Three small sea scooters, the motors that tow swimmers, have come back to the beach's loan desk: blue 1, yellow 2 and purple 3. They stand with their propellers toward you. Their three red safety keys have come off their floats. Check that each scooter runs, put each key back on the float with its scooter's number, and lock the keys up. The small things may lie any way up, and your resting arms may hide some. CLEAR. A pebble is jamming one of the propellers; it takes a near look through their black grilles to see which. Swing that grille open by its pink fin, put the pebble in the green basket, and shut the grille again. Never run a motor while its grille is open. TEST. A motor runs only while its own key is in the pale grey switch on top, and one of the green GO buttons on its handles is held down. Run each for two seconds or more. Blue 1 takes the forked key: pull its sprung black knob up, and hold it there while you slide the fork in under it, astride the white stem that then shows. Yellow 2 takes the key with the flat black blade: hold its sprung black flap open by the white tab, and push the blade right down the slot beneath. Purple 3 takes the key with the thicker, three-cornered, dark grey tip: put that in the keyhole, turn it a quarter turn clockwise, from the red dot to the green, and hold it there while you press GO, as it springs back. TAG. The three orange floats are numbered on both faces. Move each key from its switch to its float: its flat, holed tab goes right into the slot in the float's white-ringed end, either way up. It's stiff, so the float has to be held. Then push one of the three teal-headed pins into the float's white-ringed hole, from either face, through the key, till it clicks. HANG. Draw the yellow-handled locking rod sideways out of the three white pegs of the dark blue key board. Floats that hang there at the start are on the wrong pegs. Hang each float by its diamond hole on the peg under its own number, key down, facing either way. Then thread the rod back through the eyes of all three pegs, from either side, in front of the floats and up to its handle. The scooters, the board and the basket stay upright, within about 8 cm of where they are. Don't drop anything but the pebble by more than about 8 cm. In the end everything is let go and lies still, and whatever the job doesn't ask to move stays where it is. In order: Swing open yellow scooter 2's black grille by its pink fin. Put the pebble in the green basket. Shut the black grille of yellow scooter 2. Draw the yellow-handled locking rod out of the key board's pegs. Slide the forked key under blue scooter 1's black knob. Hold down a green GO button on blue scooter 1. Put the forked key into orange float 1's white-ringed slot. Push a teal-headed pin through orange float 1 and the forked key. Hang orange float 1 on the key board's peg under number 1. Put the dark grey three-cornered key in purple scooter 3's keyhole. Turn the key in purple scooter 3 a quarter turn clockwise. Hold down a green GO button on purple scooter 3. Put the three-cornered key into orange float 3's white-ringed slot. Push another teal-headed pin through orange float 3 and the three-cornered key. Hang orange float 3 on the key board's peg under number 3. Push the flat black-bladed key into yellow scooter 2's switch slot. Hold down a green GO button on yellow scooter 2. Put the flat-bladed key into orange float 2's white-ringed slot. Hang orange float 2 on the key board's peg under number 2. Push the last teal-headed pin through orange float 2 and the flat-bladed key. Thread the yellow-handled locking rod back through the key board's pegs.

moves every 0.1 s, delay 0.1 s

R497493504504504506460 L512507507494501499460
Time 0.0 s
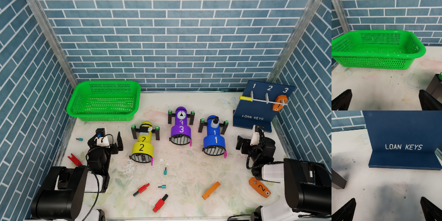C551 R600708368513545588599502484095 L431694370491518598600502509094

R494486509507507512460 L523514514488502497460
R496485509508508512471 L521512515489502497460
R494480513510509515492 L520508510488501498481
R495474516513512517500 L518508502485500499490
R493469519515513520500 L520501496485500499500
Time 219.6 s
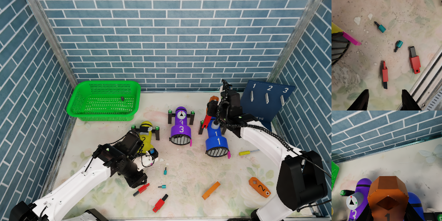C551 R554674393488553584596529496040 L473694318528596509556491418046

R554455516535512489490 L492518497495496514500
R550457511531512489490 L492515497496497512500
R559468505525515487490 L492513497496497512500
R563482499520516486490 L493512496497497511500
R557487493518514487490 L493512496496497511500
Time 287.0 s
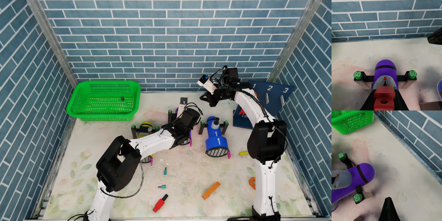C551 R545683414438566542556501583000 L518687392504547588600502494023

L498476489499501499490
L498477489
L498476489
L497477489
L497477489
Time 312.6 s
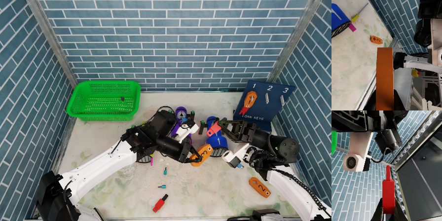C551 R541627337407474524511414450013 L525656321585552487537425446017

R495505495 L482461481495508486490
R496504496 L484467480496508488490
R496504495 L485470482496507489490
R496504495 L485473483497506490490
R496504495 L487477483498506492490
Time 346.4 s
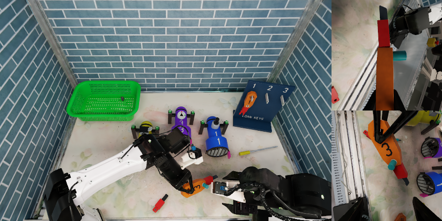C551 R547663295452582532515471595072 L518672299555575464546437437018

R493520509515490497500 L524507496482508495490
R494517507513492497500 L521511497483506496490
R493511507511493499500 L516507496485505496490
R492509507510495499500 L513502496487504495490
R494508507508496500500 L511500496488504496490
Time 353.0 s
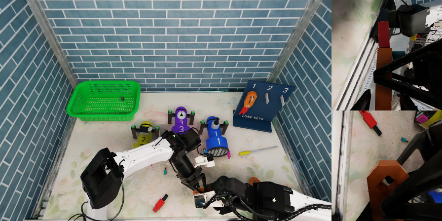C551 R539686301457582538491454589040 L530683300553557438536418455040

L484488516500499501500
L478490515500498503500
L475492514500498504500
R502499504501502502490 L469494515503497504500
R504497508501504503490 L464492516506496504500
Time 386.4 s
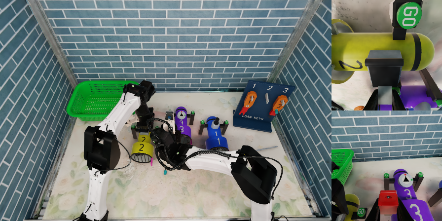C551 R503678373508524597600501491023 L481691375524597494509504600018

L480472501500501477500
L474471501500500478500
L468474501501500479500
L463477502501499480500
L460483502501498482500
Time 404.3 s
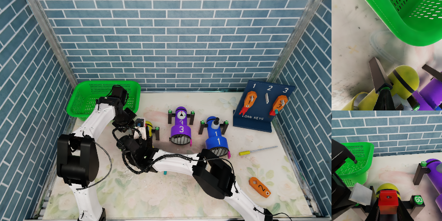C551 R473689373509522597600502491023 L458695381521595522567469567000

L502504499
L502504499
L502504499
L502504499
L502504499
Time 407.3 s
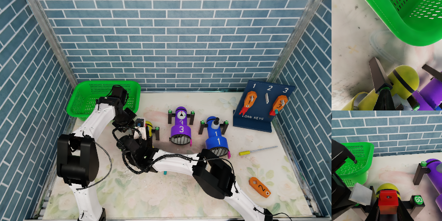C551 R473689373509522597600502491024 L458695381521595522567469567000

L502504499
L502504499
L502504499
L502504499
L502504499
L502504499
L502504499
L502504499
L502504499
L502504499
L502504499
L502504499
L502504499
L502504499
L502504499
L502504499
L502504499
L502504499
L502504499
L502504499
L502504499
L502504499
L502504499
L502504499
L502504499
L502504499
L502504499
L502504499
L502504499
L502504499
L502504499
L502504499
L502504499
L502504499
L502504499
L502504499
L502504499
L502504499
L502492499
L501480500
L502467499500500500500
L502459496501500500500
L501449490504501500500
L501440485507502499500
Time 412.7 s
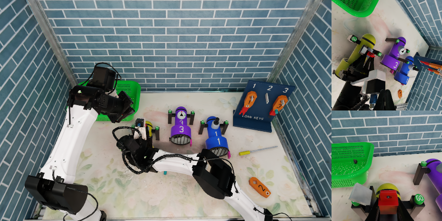C551 R473689373509522597600502491023 L467646365539582542572444542000

L501441452517508497500
L501432444521509496500
L500431438523510495500
L500435436522511495500
L500444435521512496500
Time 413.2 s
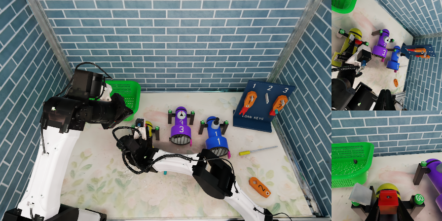C551 R473689373509522597600502491023 L469626347550571550572434521000

L500450435521513496500
L499459440519512497500
L498464446518511497500
L498467451517510498500
L497477466513507499500
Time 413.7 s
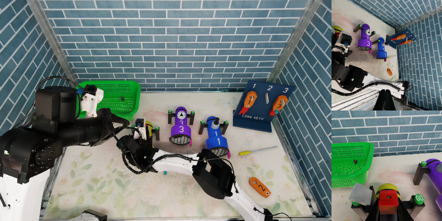C551 R473689373509522597600502491023 L471611325563556553569428494000

L497478465513507498500
L497479462514508498500
L498477457516509497500
L497475452518512497500
L497475452519513496500
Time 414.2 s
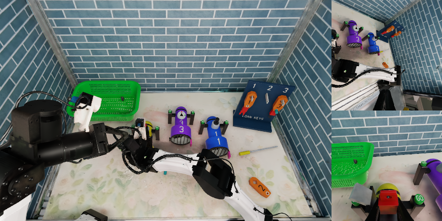C551 R473689373509522597600502491023 L472604309574547548563428473000

L496479462517510497500
L501481465517512497500
L501481468518513497500
L503481476519513495500
L503479486519512493500
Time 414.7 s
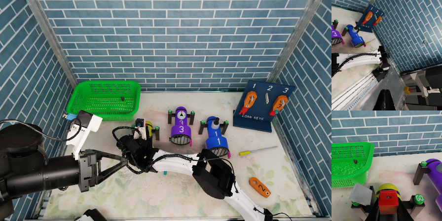C551 R473689373509522597600502491023 L475601293586540532551431449000

L510483500517513493500
L519485504516519494500
L530492507512524495500
L536498512509526496500
L531499515508520496500
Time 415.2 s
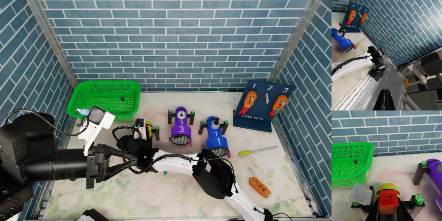C551 R473689373509522597600502491023 L482601295592535518538434435000

L527500517509516495500
L524501517509513495500
L523503518507512495500
L516498513508509495500
L513498511507506495500
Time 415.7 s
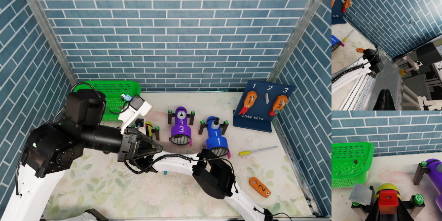C551 R473689373509522597600502491023 L494608305593536497525431432000

L510498508507505495500
L509499508507504496500
L508499509506503497500
L507499507506502497500
L505498505506502497500
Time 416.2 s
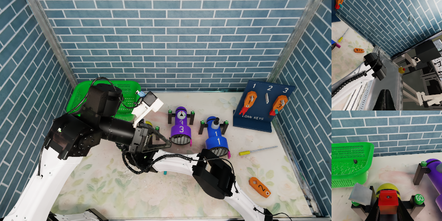C551 R473689373509522597600502491023 L500612310593535490519430431000

L503496503506501497500
L503496504506501497500
L503496504505501497500
L503497505505501497500
L502496503505500497500
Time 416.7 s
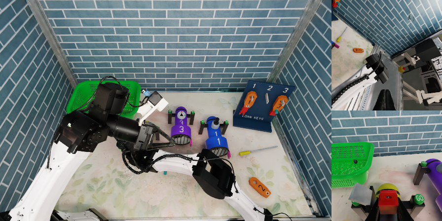C551 R473689373509522597600502491023 L502614312593535487517430431000

L500494501505500497500
L498492500506499497500
L498491499506499497500
L498491500506499497500
L498492500506499497500
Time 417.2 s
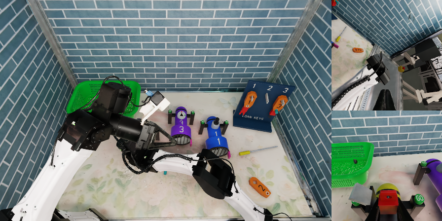C551 R473689373509522597600502491023 L503615313593535486516430431000

L497492499505499497500
L497494499504499498500
L497495498503499499500
L498497498
hold
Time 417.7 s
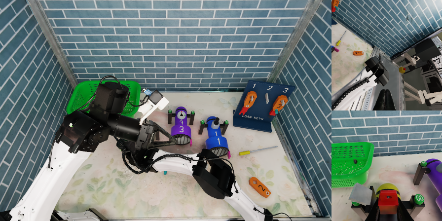C551 R473689373509522597600502491023 L503613312594533488514432428000

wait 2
R501487500502501502490
R502475501504502505490
R502463502506504508490
R503451503508505510490
R504439502510506513490
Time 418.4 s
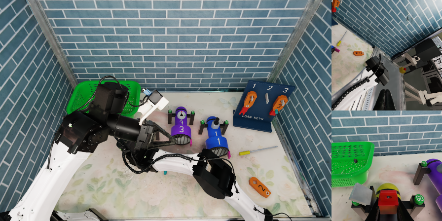C551 R473689373508523597600501491023 L502613313594533488515433428000

R506426502511507516490
R506427502511507516490
R506427503512507516490
R506432503511507514490
R504439502509506512490
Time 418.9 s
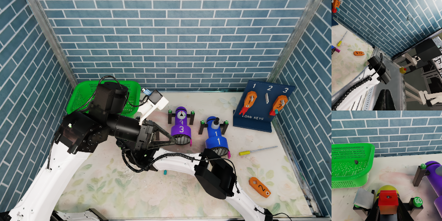C551 R473686373508523597600502492023 L502613313594533489515433428000

R503453502506504508490
R503461502504503506490
R503466502504502506490
R503468502503503505490
R503471501503503505490
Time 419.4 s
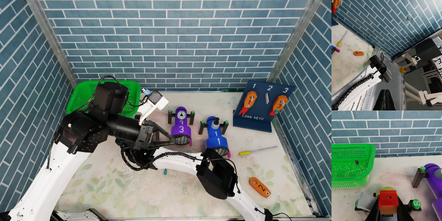C551 R473684373507524597600499493023 L502613312594533489515433428000

R503473501503503504490
R503476500503503503490
R502478500503502502490
R502480500502502502490
R502479500503502502490
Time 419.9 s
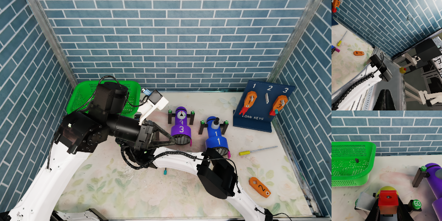C551 R473685374506527596600498494023 L502613312594533489515433428000

R502478499503503502490
R502477499504503503490
R502477499504503503490
R502477499504503503490
R502477499504503503490
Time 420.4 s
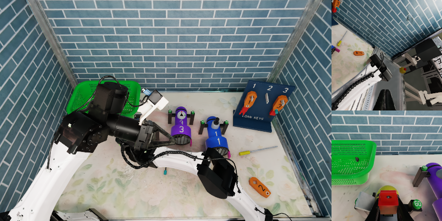C551 R473685374506528596600498495023 L502613312594533489515433428000

R502478499504503503490
R502478499505503503490
R503478499505504503490
R503474501507505507490
R503471503509506510490
R504467505511508513490
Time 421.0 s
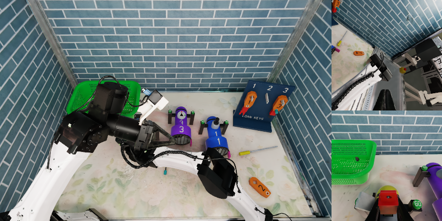C551 R473685374506528596600498495023 L502613312594533489515433428000

R504464507513509517490
R503466507511507516490
R501468507509504514490
R499471505506502512490
R499470505505501511490
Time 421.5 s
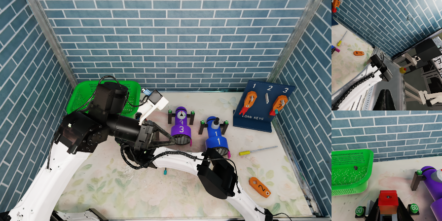C551 R474681374511521597599503488024 L502613312594533489515433428000

R498472503504500509490
R497475501502499507490
R497481500501498504490
R496487499500498502490
R495490498499497502490
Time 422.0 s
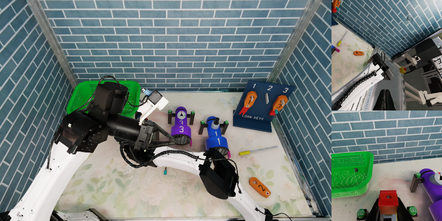C551 R474677374511521597599503488024 L502613312594533489515433428000

R495493498498497501490
R494495497498496500490
R493495497498496501490
R492494498499496503490
R491493498500496505490
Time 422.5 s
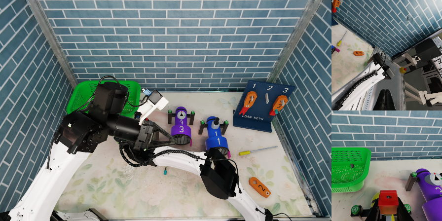C551 R476678374512524596599495488024 L502613312594533489515433428000

R490493498500496506490
R490493499500496506490
R490493499500496507490
R490493499501496506490
R492493499501497506490
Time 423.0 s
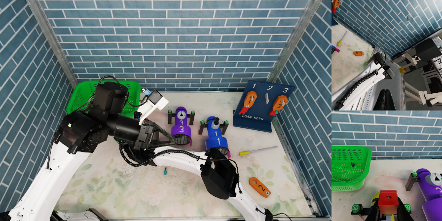C551 R475678373511525596599495490024 L502613312594533489515433428000

R495494500501499504490
R499496501
R502496502
R502497502
R502497502
R502497502
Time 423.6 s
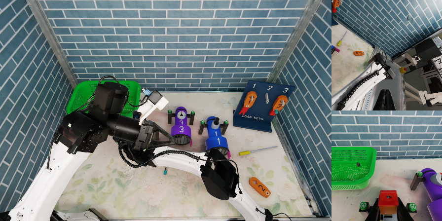C551 R472677373507525597600498493024 L502613312594533489515433428000

R502498502
R503500501
R503500501
R503501501
R503501501
R502501501
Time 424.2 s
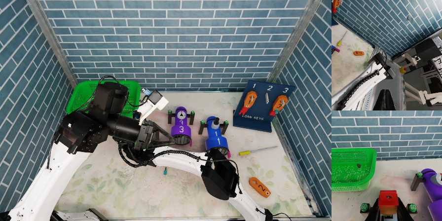C551 R473676373507525597600499493024 L502613312594533489515433428000

R502501501
R501501501
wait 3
R503487501500499501490 L495494492503501498540
R505472502500499503490 L491488483505501497540
R505472502500499503490 L491488483505501497540
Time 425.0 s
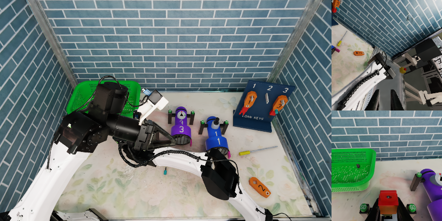C551 R473676373508524597600499492023 L502612312594533489515433427027

R506461500500497506490 L489488480505502497517
R508458498499495508490 L490490481505502497510
R509457497499493508490 L490491481505502497500
R511457495498492508490 L490491479505502497500
R513462495498492508490 L489491477505503497500
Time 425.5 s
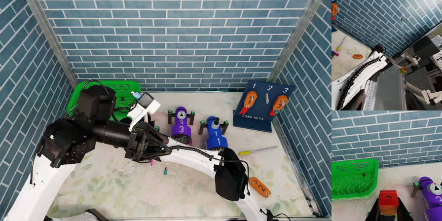C551 R476659373503523597599510495023 L498607306595530491512439422056

R513469494497491506490 L490493478505503498500
R508486495497493502490 L493497485503502499500
R508488494497492502490 L494498485503502499500
R509487493497491503490 L493497483504503498500
R513481491497490504490 L491496481505503498500
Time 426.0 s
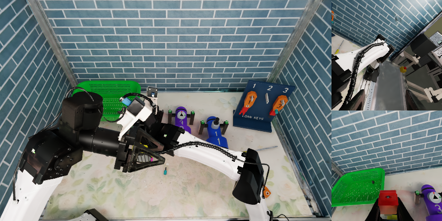C551 R482642370493522597597523502023 L494603298596526491507445417056

R510482493498492504490 L493499485503502498500
R512479491498491505490 L494501486503503499500
R512482489498490505490 L495503487503503499500
R514483488498488505490 L495503486504503499500
R509489491498490503490 L496504489503503499500
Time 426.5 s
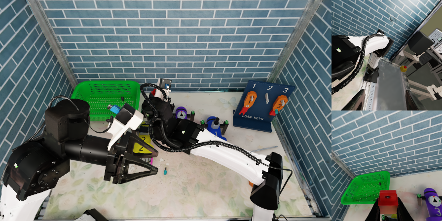C551 R489629367483519597594533510023 L491601293597524491504450413056

R510486488499490504490 L497505491504503499500
R510486486499488504490 L499507493504503499500
R513486483499487505490 L499508493505504499500
R510489487499489504490 L501507496503504499500
R511487484500488505490 L503507500504504499500
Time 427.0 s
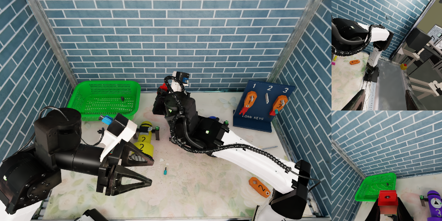C551 R497617362472515595589542520023 L489602288597523490501456410056

R510490482501487504490 L505509501504504499500
R513491479501485505490 L506511502505504498500
R507492484501488504490 L505508502504504498500
R508488481502486506490 L507508504504504498500
R508490477503484506490 L509509507504504499500
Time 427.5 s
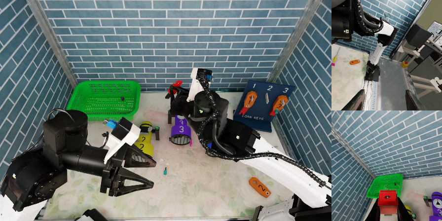C551 R506608355460509591581549530023 L490605288597523487497459409056

R510494474503483505490 L511514510503504500500
R512492468504481507490 L513517514502504500500
R511490465505479508490 L515519516501505500500
R508496467505480506490 L515518516501504500500
R505501465505479505490 L515518516501504501500
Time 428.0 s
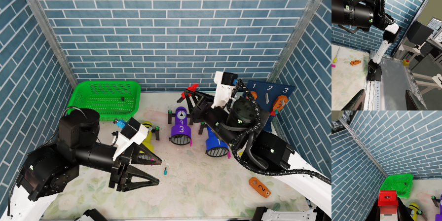C551 R516602344445499584569556546023 L493610292596524484494461408056

R502507463506477505490 L515519517501504501500
R498511468505479503490 L513517514501504500500
R497515466506478503490 L514520514499504501500
R496517463507477503490 L514521515499503501500
R494521468506479501490 L512518512499503500500
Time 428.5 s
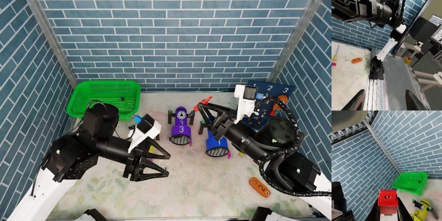C551 R523603330429489570553557563023 L498618299594527481493459409056

R493524468506478500490 L512518511499503500500
R491526468506478500490 L512518512499503500500
R490533469505478499490 L512519512499503501500
R488537470505478498490 L512521512498503501500
R488538472505479498490 L511521511498503501500
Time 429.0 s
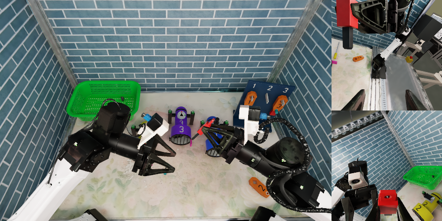C551 R525613319416484552537553576023 L502624304594528479493458410056

R488540474505479498490 L511521510498504501500
R489531480503483498490 L509516507498503501500
R491526483503485498490 L508515506498503500500
R492522485503487499490 L506514504498503500500
R493525487502489498490 L506513503498503500500
